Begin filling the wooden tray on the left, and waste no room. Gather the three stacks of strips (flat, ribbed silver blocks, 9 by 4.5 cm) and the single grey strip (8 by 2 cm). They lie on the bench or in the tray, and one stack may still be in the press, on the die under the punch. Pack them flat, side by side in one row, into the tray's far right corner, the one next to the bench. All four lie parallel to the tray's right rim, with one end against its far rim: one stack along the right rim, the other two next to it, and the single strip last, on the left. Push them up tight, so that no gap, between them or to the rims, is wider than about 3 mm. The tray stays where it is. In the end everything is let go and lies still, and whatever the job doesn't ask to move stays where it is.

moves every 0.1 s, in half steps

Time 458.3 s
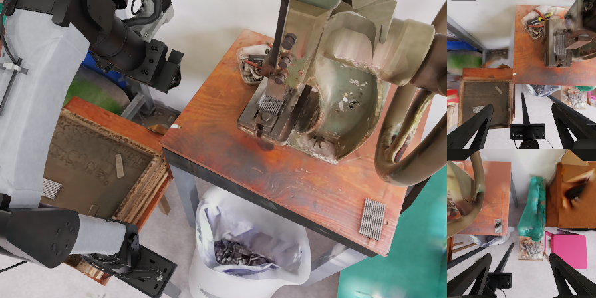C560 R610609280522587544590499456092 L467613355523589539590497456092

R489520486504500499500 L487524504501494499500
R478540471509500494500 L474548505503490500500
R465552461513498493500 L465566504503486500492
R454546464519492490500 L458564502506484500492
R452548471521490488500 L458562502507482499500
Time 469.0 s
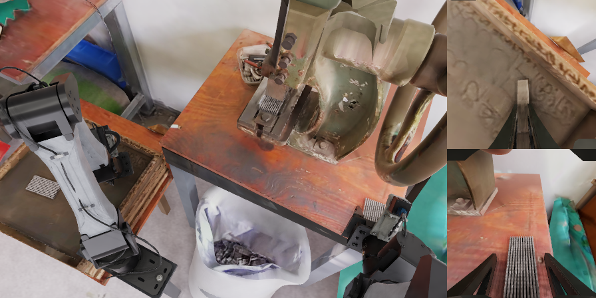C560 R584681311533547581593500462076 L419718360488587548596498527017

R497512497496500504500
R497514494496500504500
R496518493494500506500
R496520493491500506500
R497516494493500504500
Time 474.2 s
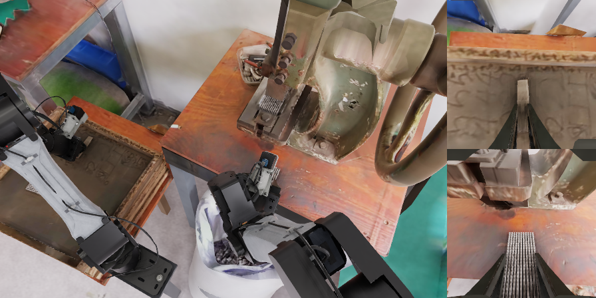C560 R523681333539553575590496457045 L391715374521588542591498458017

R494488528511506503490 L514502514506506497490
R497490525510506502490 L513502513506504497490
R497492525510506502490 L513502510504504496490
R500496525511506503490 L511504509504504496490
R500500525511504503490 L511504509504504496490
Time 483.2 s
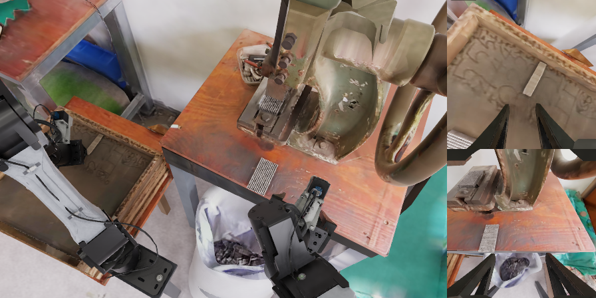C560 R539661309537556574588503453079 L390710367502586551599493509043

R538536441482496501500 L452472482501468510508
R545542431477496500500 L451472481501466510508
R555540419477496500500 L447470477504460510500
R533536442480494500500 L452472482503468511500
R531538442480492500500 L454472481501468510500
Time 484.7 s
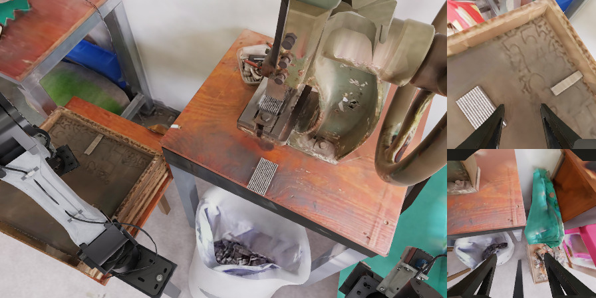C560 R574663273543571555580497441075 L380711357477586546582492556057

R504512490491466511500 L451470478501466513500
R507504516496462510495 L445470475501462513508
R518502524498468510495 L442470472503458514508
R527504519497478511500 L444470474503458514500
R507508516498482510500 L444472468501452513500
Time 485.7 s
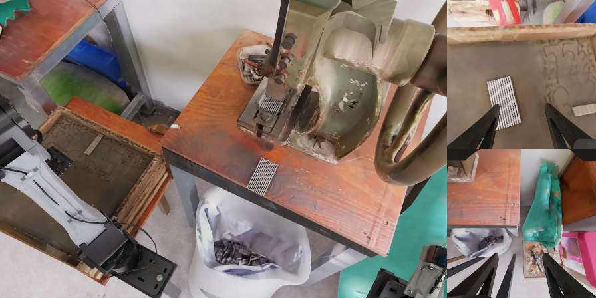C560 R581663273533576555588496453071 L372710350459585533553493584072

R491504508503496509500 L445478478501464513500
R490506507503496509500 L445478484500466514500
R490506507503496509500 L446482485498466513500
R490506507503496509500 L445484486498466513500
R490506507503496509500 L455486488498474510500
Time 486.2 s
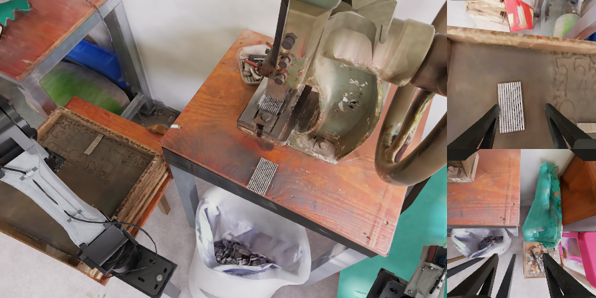C560 R581663273533576556588496453071 L368710348452584527540493592072

R490506507503496509500 L462486490497482508500
R491506506503496509500 L468486490497486508500
R493506504501498507500 L468486492496490510500
R496504501 L469486491496490510500
L470486493496490510500
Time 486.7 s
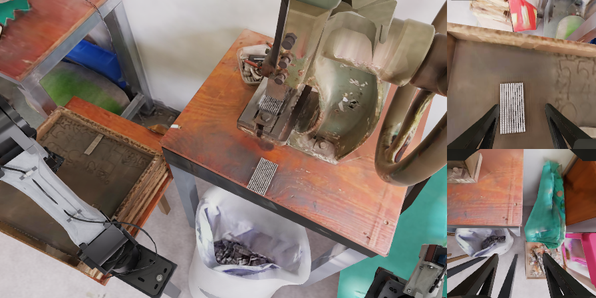C560 R580664274531576557589499454071 L367710348452584525537493593072

L469484494496492510500
L469484494496492510500
L470484495496492510500
L472484494496492510500
L472486494497492508500
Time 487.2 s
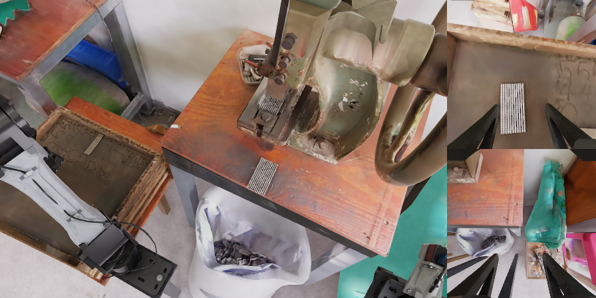C560 R580664274530577557589499454071 L367710348451584525536493593072

L472486494497492508500
L472486494497492508500
L472486494497492508500
L472486494497494508500
L472486494496494510500
L475488494497494508500
L477488494496494507500
L477488494496494507500
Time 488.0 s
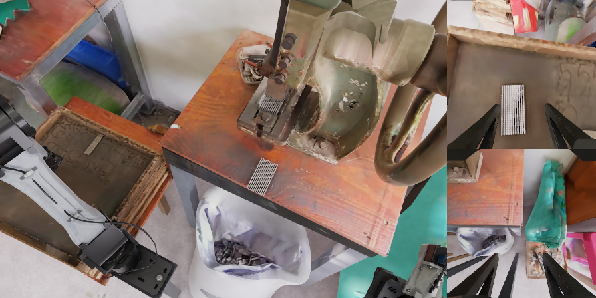C560 R580664274530577557589499454071 L366709348450583524535494593072

L477488494498494507500
L480490494498494507500
L480490494498496507500
L480490494497496506500
L480490494498494507500
L480490494498494507500
L480490494497496506500
L479494490496494507500
L476498487494492508500
L476498484493492510500
L473496484494490511500
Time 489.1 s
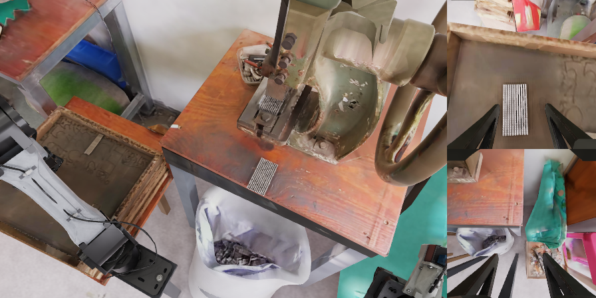C560 R580664274530577557589500454071 L366711347450584522534496594072

L471496484493490513500
L473496484493490510500
L479500484494492508500
L480498488496492507500
L482500487494494506500
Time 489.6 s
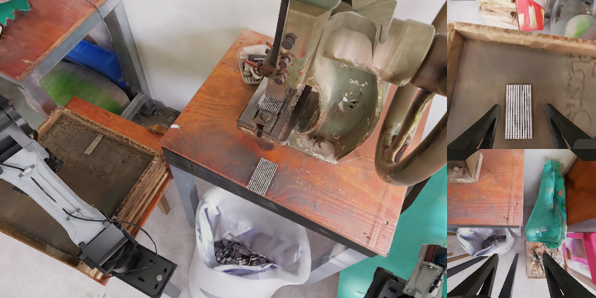C560 R580664274530577557589500454071 L365713345449584519533499594072

L485502487494494506500
L485504487496494504500
L485504487496494504500
L486504488496494504500
L486504488496494504500
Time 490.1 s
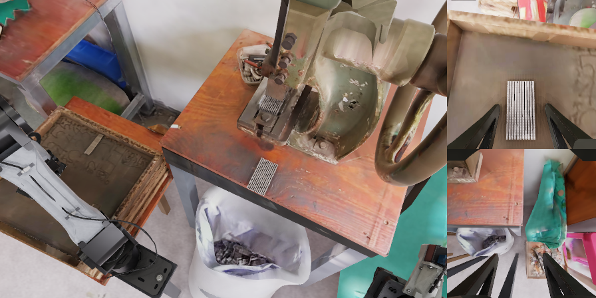C560 R580664274530577557589500454071 L367715344450585517533500595072

L486502488496494504500
L486504488496494504500
L486504488496494504500
L486504488496494504500
L486502488496496504500
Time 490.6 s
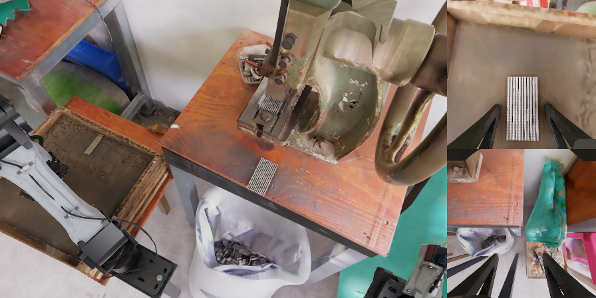C560 R580664274530577557589500454071 L368718343452586515532501595072

L487504487493496504500
L500500500500500500500
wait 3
L497500497500500500464
L499500499500500500464
L500500497499500501482
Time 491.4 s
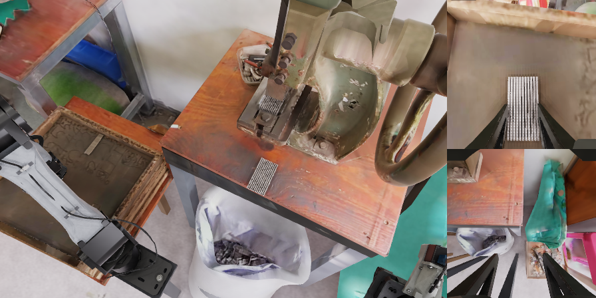C560 R580664274530577557589500454071 L368718343452586516532500595046

L497500497499500501491
L499500496499500501491
L499500496499500501491
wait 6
L494480503500500503490
L490462507503500506490
L501446504500506503490
L514432503499514501490
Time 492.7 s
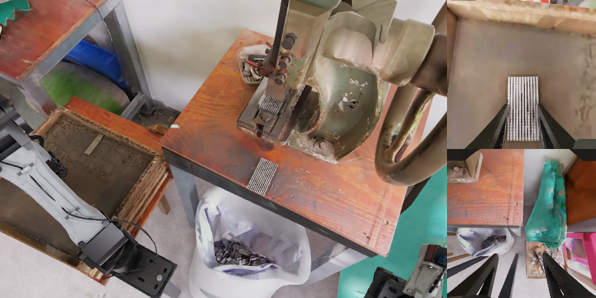C560 R580664274530577557589500454071 L370716342454588514533502594046

L524436516504530504490
L532450525506542506490
L545468526506550503490
L551472529504556501490
L550468537507560504490
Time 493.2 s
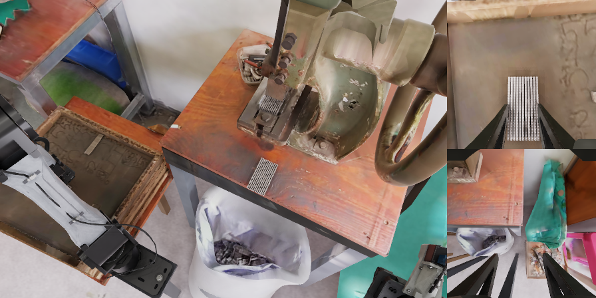C560 R580664274530577557589500454071 L378712341460589524554502584046

L549466542508562506490
L550468540508562506490
L552470539508562503490
L553470538508562503490
L555468539510562504490
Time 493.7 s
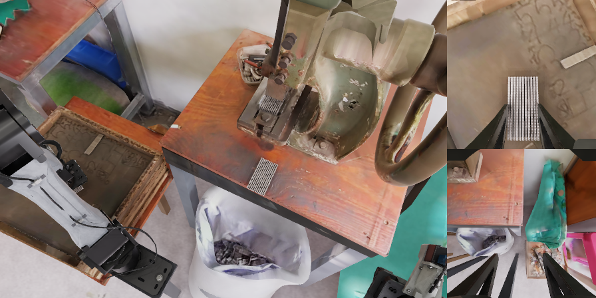C560 R580664274530577557589500454071 L389711344472589536580501560046

L556470538510562504490
L557472536508562503490
L559474535508562503490
L560474533510562502490
L562474532510562502490
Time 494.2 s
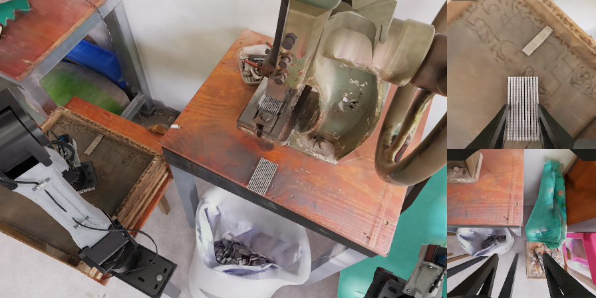C560 R580664274530577557589500454071 L400710347487589544596499529046

L562474532510562502490
L562474532510562502490
L562474532513562502490
L559474532513562502490
L558474533513562502490
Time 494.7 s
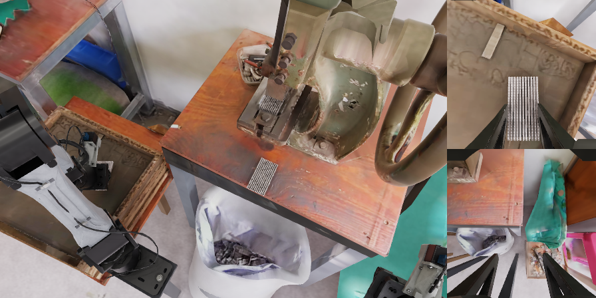C560 R580664274530577557589500454071 L413710348506589544600496494046

L555478536513560502490
L549480542517560503490
L542490549517550503490
L539502543514540500490
L535508539511530497490
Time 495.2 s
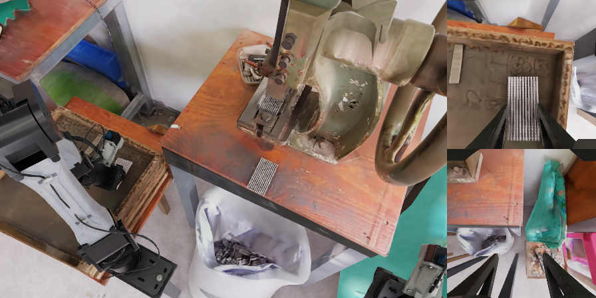C560 R580664274530577557589500454071 L422712351519589542593497464046

L522500534511520497490
L515496536511512497490
L514496537510508499490
L515498536509508497490
L514498534509506497490
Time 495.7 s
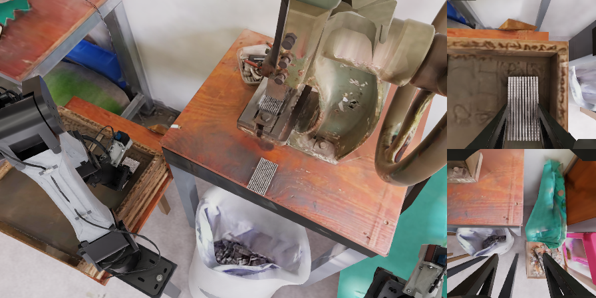C560 R580664274530577557589500454071 L426714353522588542591498458046

L511498534509502497490
L511498534509502497490
L509496530506500497490
L504494527506500497490
L501490527506500497490
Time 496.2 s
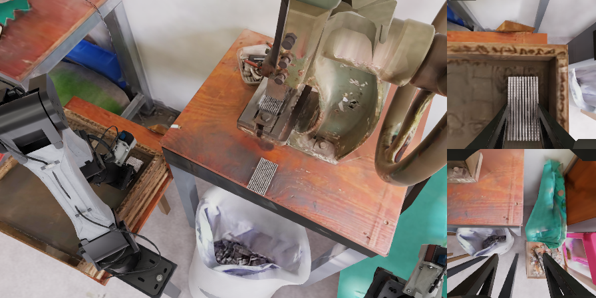C560 R580664274530577557589500454071 L428716354522588542590498457046

L498490527507500499490
L498488524507500499490
L500490523507500499490
L500490523506500497490
L501490521
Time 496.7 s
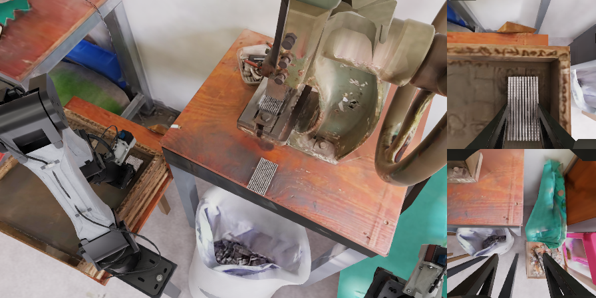C560 R580664274530577557589500454071 L428716355522588543590498457046

L501490521
L501488521
L501488521
L501490521
L501490521
L501488521
L501488521
L501488521
L501488521
L501488521
L501488521
L501488521
L503490517
L503492511
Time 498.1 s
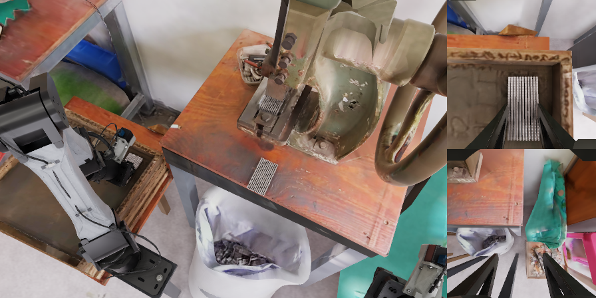C560 R580664274530577557589500454071 L427715357522587544591498458046

L503494506
L503494506
L503494506
L503494506
L508498511
L515502516
L515504516
L514508512
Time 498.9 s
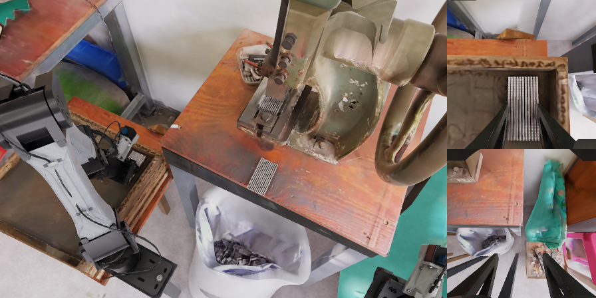C560 R580664274530577557589500454071 L430715359523586544590498456046

L513510510
L511508509
L511508506
L510506507
L506506503
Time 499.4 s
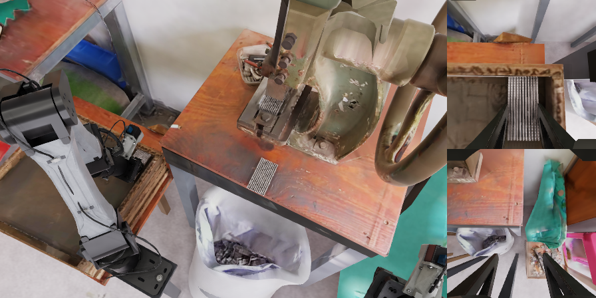C560 R580664274530577557589500454070 L433716360524586545590497456046

L500506500
L499506499
L499504499
L497504500
L497504500
L497504500
L497504500
L497504500
L497504500
hold
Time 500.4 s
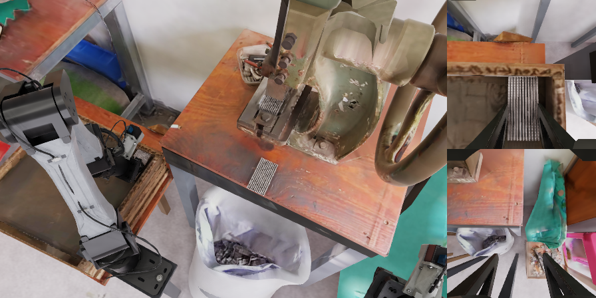C560 R580664274530577557589500454070 L433717360524586545590497457046

hold
hold
hold
L500504497
L501506499
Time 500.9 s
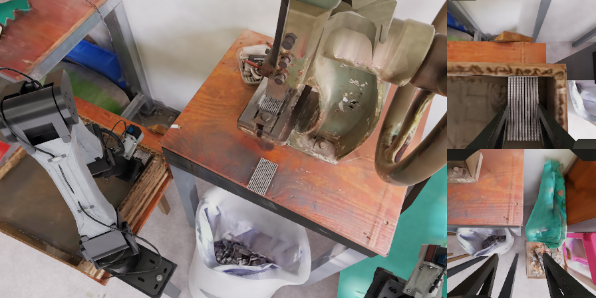C560 R580664274530577557589500454070 L432717361523586545590498457046

L501506499
L501504499
hold
hold
L500500497500500500514
